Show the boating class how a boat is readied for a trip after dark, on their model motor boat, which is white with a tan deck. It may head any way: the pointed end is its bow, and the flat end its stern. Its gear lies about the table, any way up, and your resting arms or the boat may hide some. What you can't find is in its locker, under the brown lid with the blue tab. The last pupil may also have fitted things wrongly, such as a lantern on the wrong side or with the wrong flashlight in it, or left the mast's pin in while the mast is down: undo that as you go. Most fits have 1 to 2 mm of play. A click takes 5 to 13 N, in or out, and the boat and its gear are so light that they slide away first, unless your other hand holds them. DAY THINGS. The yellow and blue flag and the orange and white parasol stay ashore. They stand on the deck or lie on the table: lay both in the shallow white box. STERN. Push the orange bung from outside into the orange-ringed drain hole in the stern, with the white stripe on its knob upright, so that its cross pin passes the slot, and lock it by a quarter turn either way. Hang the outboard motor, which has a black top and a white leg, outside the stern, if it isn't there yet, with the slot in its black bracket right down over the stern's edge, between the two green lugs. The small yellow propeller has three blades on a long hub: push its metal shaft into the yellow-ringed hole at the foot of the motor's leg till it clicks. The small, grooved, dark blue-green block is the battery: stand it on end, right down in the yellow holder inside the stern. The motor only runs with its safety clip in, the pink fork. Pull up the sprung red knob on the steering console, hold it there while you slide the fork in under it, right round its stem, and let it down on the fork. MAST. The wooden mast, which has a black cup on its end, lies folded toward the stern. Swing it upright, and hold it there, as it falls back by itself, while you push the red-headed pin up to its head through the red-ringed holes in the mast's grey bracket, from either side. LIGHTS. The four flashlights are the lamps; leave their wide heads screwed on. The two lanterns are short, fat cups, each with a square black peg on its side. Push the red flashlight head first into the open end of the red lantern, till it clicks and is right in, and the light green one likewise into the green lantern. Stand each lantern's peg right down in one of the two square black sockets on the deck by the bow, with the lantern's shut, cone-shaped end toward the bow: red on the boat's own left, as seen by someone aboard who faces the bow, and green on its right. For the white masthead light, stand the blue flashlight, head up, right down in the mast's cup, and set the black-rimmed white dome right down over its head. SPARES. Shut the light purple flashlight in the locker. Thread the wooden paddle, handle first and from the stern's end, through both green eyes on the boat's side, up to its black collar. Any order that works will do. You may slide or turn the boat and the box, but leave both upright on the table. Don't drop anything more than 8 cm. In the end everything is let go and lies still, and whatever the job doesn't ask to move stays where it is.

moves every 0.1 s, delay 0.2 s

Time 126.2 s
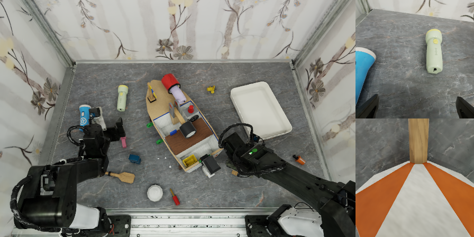C563 R562709308513597520586499450012 L434703347492543590599493512102

R501470501
R503453510500503500490
R504442519501504501490
R510440528501507500490
R515444529498507498490
R519451533496508497490
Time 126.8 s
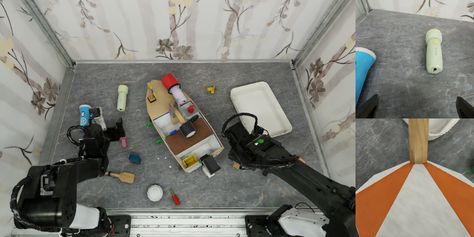C563 R562696314512597521584501446012 L434703347492543590599493512102

R520457536495509497490
R519467535495509497490
R516474532496508497490
R514480528496507498490
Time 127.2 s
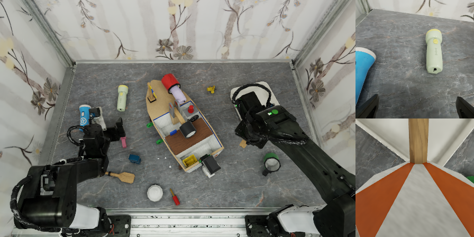C563 R568680328514597520577502436012 L434703347492543590599493512102

R514486530497507498490
R515490534498508498490
R514493535498509498490
R514500535498509498490
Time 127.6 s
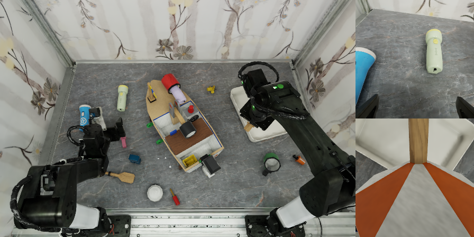C563 R573675341517597516571499429012 L434703347492543590599493512102

R514505535499509498490
R515509533499510498490
R514514533500511498490
R514517534500511498490
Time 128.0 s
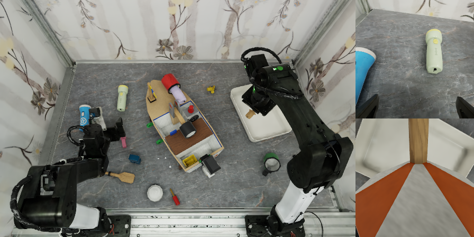C563 R578677353519597512565497424012 L434703347492543590599493512102

R513519533500510498490
R513523532501510498490
R513526529501510498490
R512525526501509498490
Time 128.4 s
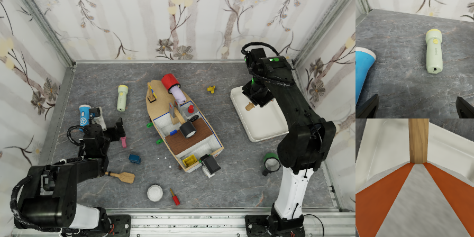C563 R582686366520598509557496418012 L434703347492543590599493512102

R509526525503508498490
R507525522503507498490
R505519516504505497490
R504517513504504497490
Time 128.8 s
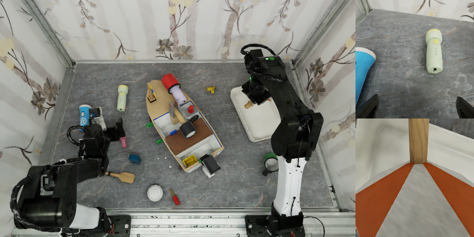C563 R585695371520598505552494415012 L434703347492543590599493512102

R504515511504503497490
R504516507503503497490
R504514505502503497490
R504514504502503497490
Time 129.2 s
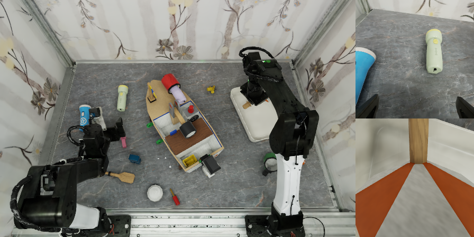C563 R586701374520598507550496414012 L434703347492543590599493512102

R504512504502503497490
R504513503501502497490
R504511504501502498490
R504512503501502498490
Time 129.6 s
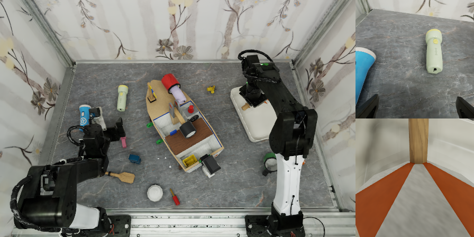C563 R586704374520598507550496413012 L434703347492543590599493512102

R504513502501502497490
R503511501500502497490
R503507502501502497490
R503504503501502498490
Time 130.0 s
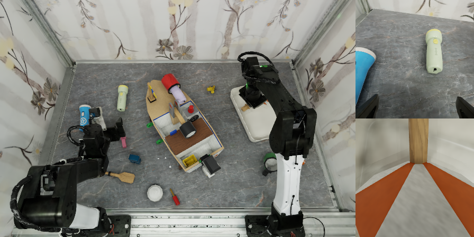C563 R586707374520598507550496413012 L434703347492543590599493512102

R503503503501502498490
R503503502501502497490
R502503502501502497490
R502503501
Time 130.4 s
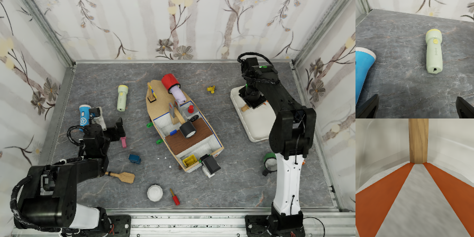C563 R586708375520598507550496413012 L434703347492543590599493512102

R501502501
hold
hold
hold
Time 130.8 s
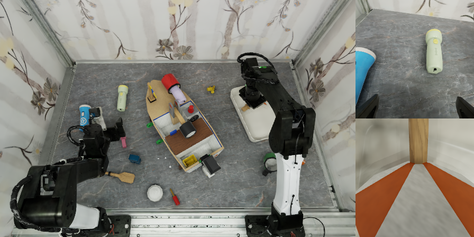C563 R587708375523597508548496412012 L434703347492543590599493512102

R499499500500499500515
R499499500500499501515
R500500500500500501513
R499499500
